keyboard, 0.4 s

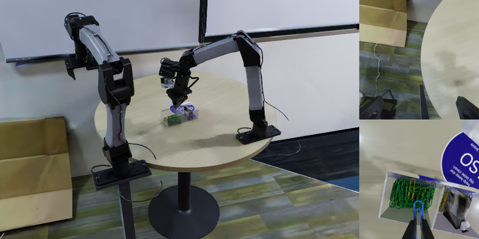R -14 722 1253, -18 96 22, 73 -2 68, 8. L -357 514 1131, -17 88 44, 92 -2 39, 92. Camera 815, 0 54 84, 100 0 0

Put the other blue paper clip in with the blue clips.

R> d43 f7 w26 k1 e6 l2 x8
